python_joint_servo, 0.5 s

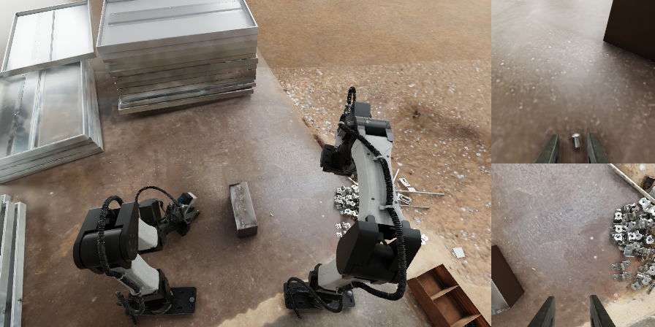R joints -11 87 88 -77 -5 4, 305 -277 242, 25 3 -97, -25 -96 -10, 29. L joints 9 96 12 38 42 35, 286 160 16, 62 -59 -53, -69 -72 -1, 24. Camera -105 -18 881, 57 -1 -82, -3 -100 0
right.servo_j([-0.196, 1.519, 1.532, -1.341, -0.081, 0.075])
right.gripper.move(0.029)
left.servo_j([0.157, 1.674, 0.210, 0.669, 0.738, 0.615])
left.gripper.move(0.024)

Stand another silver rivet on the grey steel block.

right.gripper.move(0.030)
left.servo_j([0.153, 1.641, 0.212, 0.623, 0.734, 0.614])
left.gripper.move(0.000)
